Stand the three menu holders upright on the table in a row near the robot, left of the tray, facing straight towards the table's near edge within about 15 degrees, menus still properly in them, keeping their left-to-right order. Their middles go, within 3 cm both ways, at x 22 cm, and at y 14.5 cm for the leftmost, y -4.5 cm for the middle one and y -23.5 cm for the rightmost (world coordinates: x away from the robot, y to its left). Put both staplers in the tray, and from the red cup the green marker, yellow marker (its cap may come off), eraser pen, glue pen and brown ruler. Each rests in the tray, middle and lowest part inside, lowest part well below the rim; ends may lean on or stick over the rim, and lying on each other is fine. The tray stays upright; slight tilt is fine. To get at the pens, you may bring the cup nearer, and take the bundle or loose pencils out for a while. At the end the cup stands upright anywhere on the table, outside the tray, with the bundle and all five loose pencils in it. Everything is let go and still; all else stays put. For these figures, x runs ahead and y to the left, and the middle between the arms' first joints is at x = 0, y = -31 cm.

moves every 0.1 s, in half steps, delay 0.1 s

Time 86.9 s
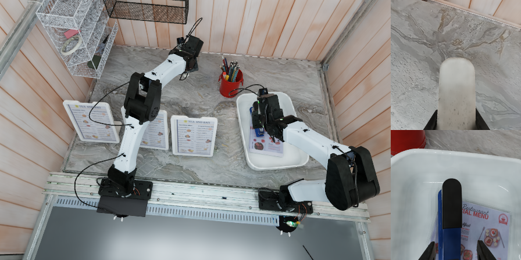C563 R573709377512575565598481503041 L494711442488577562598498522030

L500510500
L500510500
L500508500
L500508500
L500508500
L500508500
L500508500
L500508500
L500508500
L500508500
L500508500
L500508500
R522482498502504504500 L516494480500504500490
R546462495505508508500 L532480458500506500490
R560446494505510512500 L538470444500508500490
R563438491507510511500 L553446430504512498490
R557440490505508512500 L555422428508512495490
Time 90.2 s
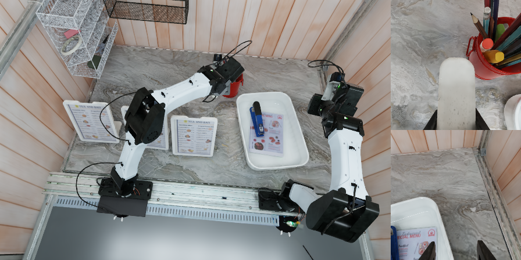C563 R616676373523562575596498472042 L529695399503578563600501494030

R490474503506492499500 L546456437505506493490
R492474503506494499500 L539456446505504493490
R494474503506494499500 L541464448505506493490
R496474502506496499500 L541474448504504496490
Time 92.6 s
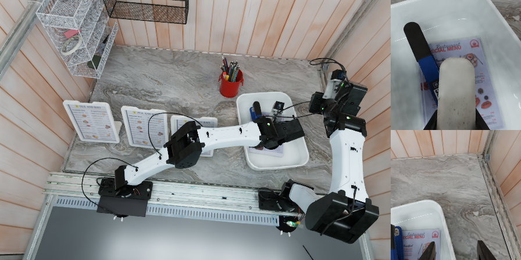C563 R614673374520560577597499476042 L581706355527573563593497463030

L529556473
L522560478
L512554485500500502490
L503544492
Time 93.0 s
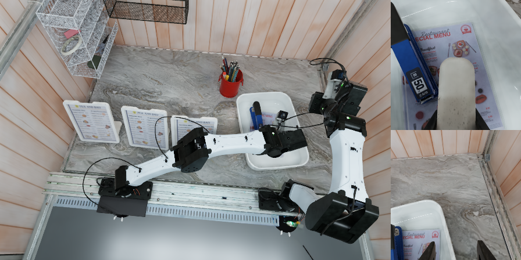C563 R614673374520560577597499476042 L585715352526574562592500461030

L502540496
L500536496
L500530496
L500530496
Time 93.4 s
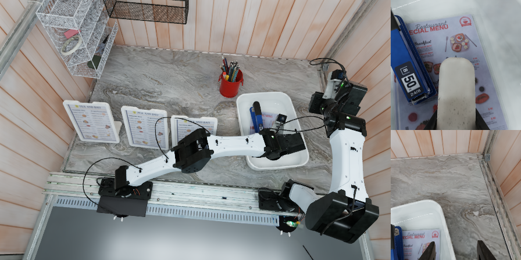C563 R614673374520560577597499476042 L585718352527574562592499461030

L498534496
L498534496
L496538496
L494536497
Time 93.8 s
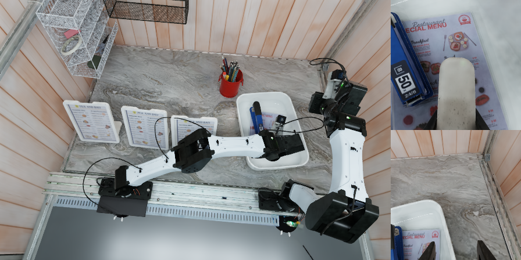C563 R614673374520560577597499476042 L586720352528573562592498461030

L493532495
L493526495
L494522497500498502515
L493522495500498502515
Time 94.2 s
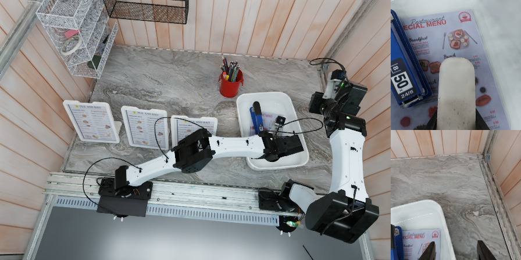C563 R614673374520560577597499476042 L586721352528573562592498461030

L493522495500498502514
L493516495
L495510494
L498506496
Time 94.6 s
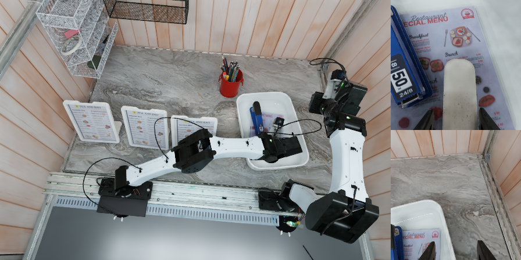C563 R614673374520560577597499476042 L585723352527573563592498462044

L498502496
hold
hold
hold
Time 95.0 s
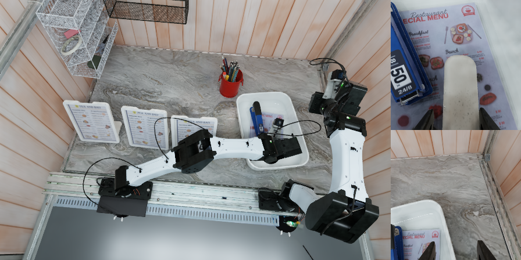C563 R614673374520560577597499476042 L585724352527573563593499462044

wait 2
L498468496
L497438492
L497434492
L492412505502500496500
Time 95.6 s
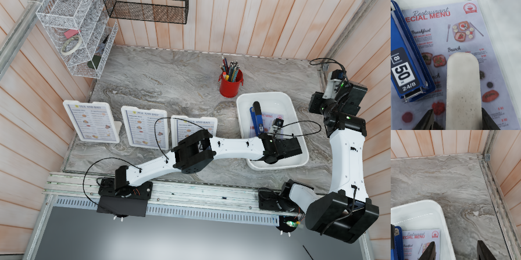C563 R614673374520560577597499476042 L585721351526574562592500462044

L480404518504498496500
L473392529506498495500
L463390550509498491506
L451404569513496493506
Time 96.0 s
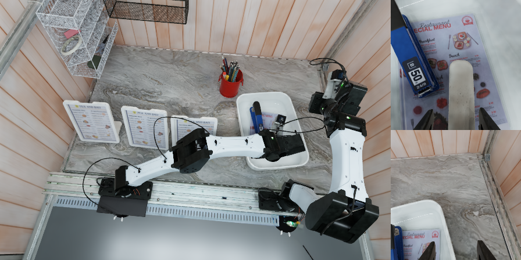C563 R614673374520560577597499476042 L582713352527573563592499462047

L446422582515496492500
R479508514498490500500 L457428587517496490500
R459516528494482499500 L463430584519498488500
R446520538492474499500 L466424580521498486500
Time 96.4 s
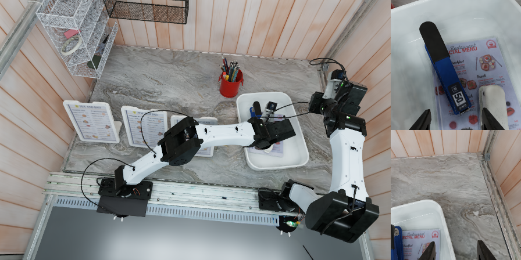C563 R613674375518562577597499478042 L572708364523570567594502466049

R434522543492468497492 L464420580521498486507
R434518543494468497492 L466414584523496486507
R430518543496466498495 L466414584523496486500
R426518544496464498495 L462418582523496488500
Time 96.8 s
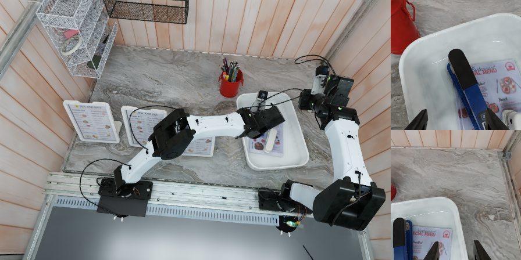C563 R605678381509566575600498491034 L566704374523565572595502468056

R426518544496464498495 L458422581523496490500
R426518544496462498500 L460422581523496490500
R424520544496462498495 L460418583523496490507
R422522544496462498495 L460418583525496489507
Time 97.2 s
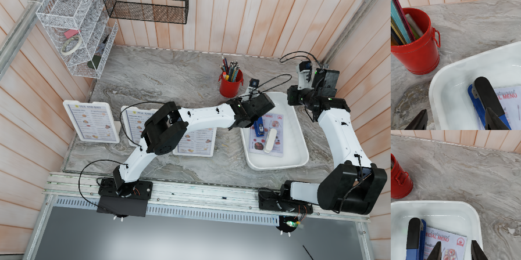C563 R593683389495569572599497510028 L558699387521558579596503472059

R422520542496462500500 L460418579525496491500
R420522542494460501495 L461420572523494492500
R418522543494460501495 L465422568523494494500
R422522538494462501500 L468426560521496494500
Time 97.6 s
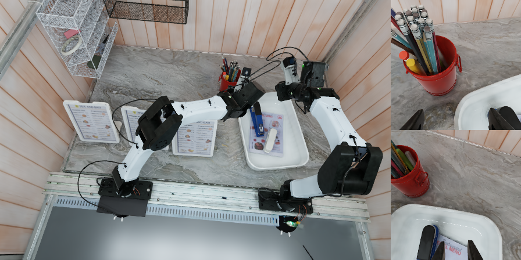C563 R584686396485571569597497524022 L552695397518552583597504476062

R425524530494462501500 L471430551519498494505
R434522525496466500500 L474434543517498494505
R442520518496470500500 L480436536515498492500
R447518514494474501500 L485438530513498493500
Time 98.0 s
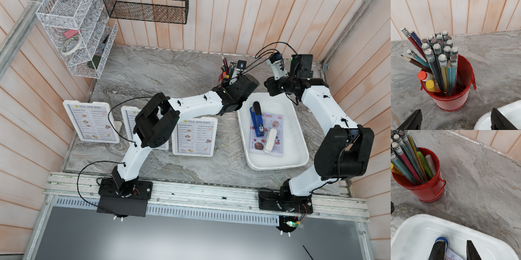C563 R574690403474573563591497540021 L548692405515547587598506479067

R458512506496480502500 L488442523511500493500
R464512502494482503494 L492446517511500493500
R468514497494484503493 L495446513511500493500
R466516500492484501500 L497448510509502493500
